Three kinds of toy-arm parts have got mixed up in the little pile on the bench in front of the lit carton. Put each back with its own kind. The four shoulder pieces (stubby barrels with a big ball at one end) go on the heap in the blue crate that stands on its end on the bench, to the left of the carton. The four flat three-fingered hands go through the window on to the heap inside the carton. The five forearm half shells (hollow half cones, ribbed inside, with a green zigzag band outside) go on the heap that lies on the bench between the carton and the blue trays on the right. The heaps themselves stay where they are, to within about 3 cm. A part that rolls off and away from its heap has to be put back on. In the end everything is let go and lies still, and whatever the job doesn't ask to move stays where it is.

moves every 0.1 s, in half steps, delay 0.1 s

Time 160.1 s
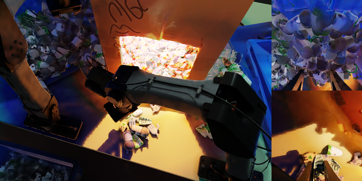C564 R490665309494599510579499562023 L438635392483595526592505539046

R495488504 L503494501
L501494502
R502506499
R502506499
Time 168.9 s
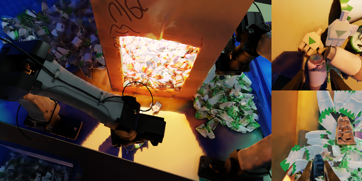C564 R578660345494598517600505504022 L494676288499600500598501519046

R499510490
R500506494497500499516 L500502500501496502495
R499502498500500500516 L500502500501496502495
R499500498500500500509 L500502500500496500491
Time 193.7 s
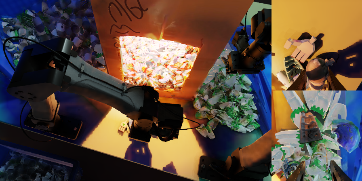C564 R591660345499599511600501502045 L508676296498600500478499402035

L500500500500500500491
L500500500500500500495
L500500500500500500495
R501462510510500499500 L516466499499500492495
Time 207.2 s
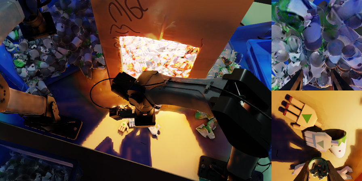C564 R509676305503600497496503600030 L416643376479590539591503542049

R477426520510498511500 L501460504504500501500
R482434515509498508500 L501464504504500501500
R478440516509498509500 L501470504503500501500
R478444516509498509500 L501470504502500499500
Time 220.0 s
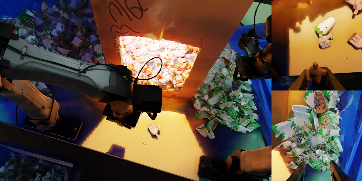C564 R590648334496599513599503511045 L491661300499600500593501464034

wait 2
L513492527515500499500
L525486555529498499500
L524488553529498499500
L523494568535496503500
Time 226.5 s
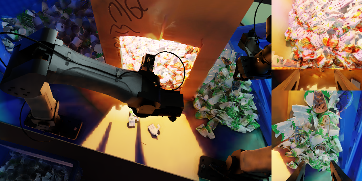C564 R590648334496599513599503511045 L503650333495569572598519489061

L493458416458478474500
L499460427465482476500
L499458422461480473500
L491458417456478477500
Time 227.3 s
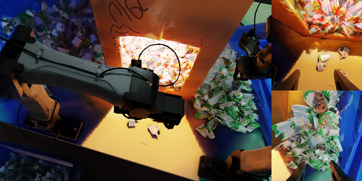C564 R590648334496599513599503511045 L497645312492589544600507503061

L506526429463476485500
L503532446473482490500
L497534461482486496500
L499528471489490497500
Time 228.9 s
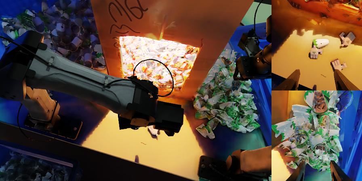C564 R590648334496599513599503511045 L500657303495596528599500517061

L497502484494498500500
L499502490
L498500494
hold
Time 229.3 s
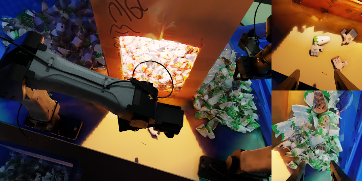C564 R590648334496599513599503511045 L500658301495596526598500518061

hold
hold
hold
L499520517504502501500
L498542532506502500500
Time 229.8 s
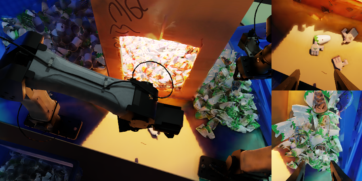C564 R590648334496599513599503511045 L500658301495597525598500518061

L493558536507506502500
L488562540508508504500
L489554537506508506500
L492544532506506506500
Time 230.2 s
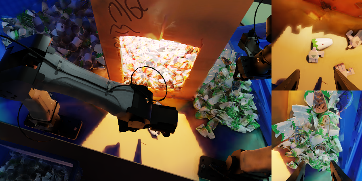C564 R590648334496599513599503511045 L500668303497597525599498517061

L497534528506504504500
L496530527506504504500
L496526525506504504500
L496526525507504502500
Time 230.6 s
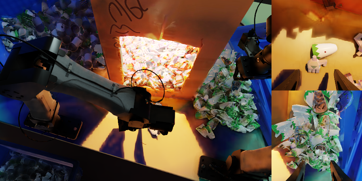C564 R590648334496599513599503511045 L499674305496597525599499516061

L497524524507504502500
L496522525506502504500
L497514522506502504500
L498508520505502503500
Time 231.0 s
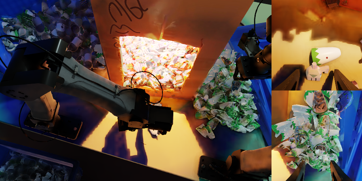C564 R590648334496599513599503511045 L499677306496597525599500516061

L501504508503504501500
L500504500501506502500
L500504500501506502495
L501504502501506502495
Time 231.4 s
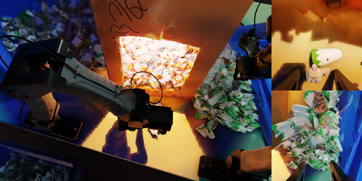C564 R590648334496599513599503511045 L499678306496597525599500516059

L499504503501506502491
L499504503501504502491
L499504503501504502491
L501502502501504502491
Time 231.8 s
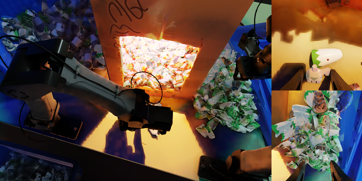C564 R590648334496599513599503511045 L498678306496597525599500515047

L499502503501504502491
L501502502501502502491
L501500502503502501491
L501500502502500499491
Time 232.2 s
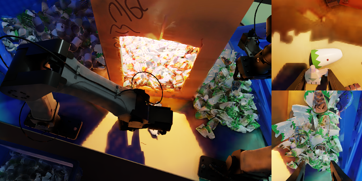C564 R590648334496599513599503511045 L498678306496597525599500514036

L501500502502500499495
L501500502502500499495
L518468496499500492495
L534436489499502484506
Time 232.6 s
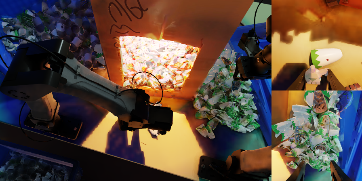C564 R590648334496599513599503511045 L498678306496597525599500513036

L536410482498502482500
L536388475499500479500
L517396475501498489500
L501414478501496497500
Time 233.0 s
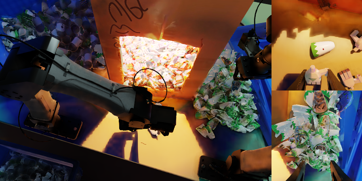C564 R590648334496599513599503511045 L499669304496597526599501511036

L503444489501494497500
L513460494499492490500
L516468497500494487500
L514470497499494490500
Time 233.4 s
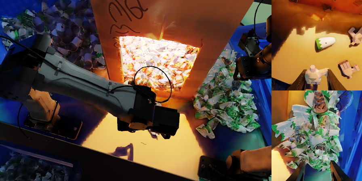C564 R590648334496599513599503511045 L498664302493596526599505511036

L514470497499494490500
L516472497498494488500
L512478498499496490500
L506482498499498492500
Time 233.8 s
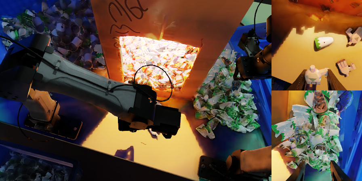C564 R590648334496599513599503511045 L499662302494596526599503512036

L504488499
L502494499
hold
hold
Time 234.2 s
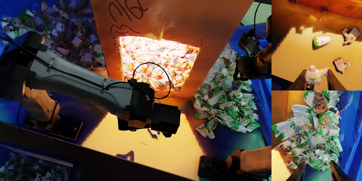C564 R590648334496599513599503511045 L500660302497597526599500513036

hold
L515494527512502498500
L529486554523506494500
L533486561527508493500
L534488577532508496500
L539486586536510494500
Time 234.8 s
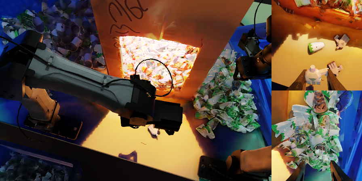C564 R590648334496599513599503511045 L503658307501594534599495511036

L538490582535510497500
L535492585538510500500
L538492589540512501500
L534496583537510502500
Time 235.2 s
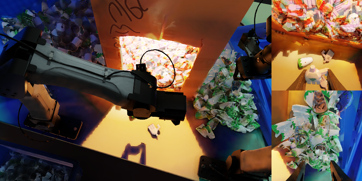C564 R590648334496599513599503511045 L510654318509588547599486507036

L531494587538510506500
L532494590540510506500
L528496583538508506500
L522496585539508508500
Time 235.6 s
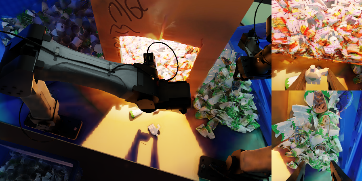C564 R590648334496599513599503511045 L517650329517578561598479501036

L520496590541508509500
L511504583539506515500
L499512585540506520500
L498514583541506522500
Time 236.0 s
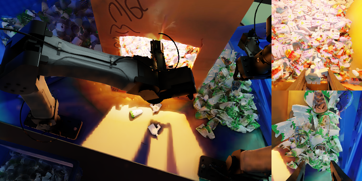C564 R590648334496599513599503511045 L525644341525564573595469494036

L491518575535504524500
L487530568532504527500
L487540561530504526500
L485548556526504527500
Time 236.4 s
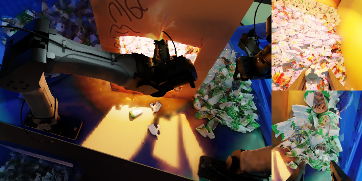C564 R590648334496599513599503511045 L529640351529549582593466487036

L477552539519502532500
L475560527512502530500
L478562522508500525500
L478566522508500523500
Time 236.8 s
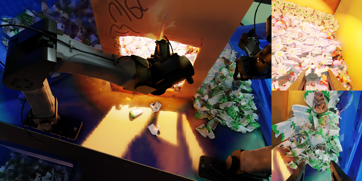C564 R590648334496599513599503511045 L530640356530542586594469482036

L479566520506498523500
L479564518505498521500
L479562518504498520500
L477562520504498520500
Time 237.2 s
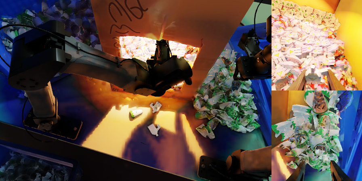C564 R590648334496599513599503511045 L530644357530540587594471481036

L477558518504498520500
L475554515503498520500
L477548512502498518500
L479546511502498518500
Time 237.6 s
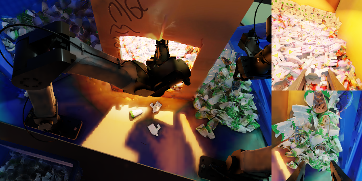C564 R590648334496599513599503511045 L530645358530539587594472480036

L479544511501496516500
L477546512501496516500
L482538508501498515500
L489520506501498508516
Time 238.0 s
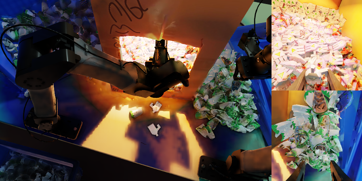C564 R590648334496599513599503511045 L528649359527540587595477481036

L497504503501500504516
L499500503500500500509
hold
hold
